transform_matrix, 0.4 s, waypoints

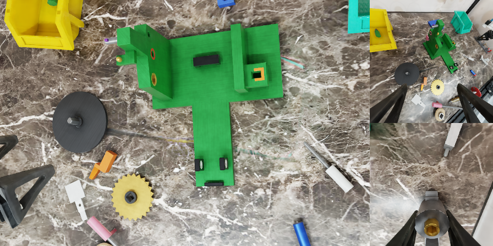R 398 -446 29, 26 5 -97, 17 -98 0, 50. L 284 205 205, 52 -48 -71, -41 -87 28, 94. Camera 299 -189 692, 7 32 -95, 3 -95 -32
right matrix: 0.951 0.173 0.257 0.398 0.166 -0.985 0.049 -0.446 0.262 -0.004 -0.965 0.029; gripper: 0.050
left matrix: 0.747 -0.415 0.519 0.284 -0.151 -0.867 -0.475 0.205 0.647 0.277 -0.710 0.205; gripper: 0.094

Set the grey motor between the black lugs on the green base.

right matrix: 0.954 0.171 0.245 0.397 0.165 -0.985 0.047 -0.443 0.250 -0.004 -0.968 0.062; gripper: 0.009
left matrix: 0.746 -0.415 0.521 0.284 -0.150 -0.867 -0.476 0.205 0.649 0.277 -0.709 0.206
